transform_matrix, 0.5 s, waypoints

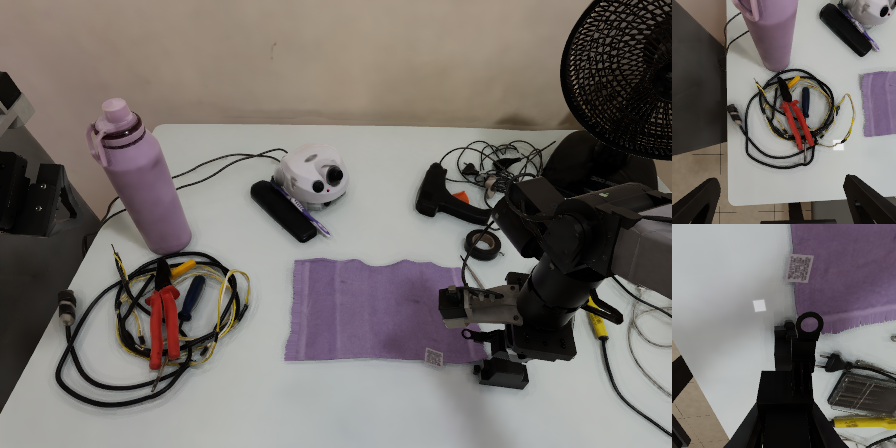R 256 -207 118, 4 0 -100, 99 -12 4, 31. L 272 352 318, 48 -1 -87, 0 -100 1, 92. Camera -20 18 637, 68 3 -74, 5 -100 0
right matrix: 0.117 0.992 0.037 0.256 0.993 -0.117 -0.005 -0.207 0.000 0.037 -0.999 0.118; gripper: 0.031
left matrix: 0.875 -0.004 0.485 0.272 0.003 -1.000 -0.013 0.352 0.485 0.013 -0.875 0.318; gripper: 0.092

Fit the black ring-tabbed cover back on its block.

right matrix: 0.098 0.995 -0.001 0.258 0.995 -0.098 -0.002 -0.216 -0.002 -0.001 -1.000 0.088; gripper: 0.000
left matrix: 0.875 -0.004 0.485 0.271 0.003 -1.000 -0.013 0.352 0.485 0.013 -0.875 0.318
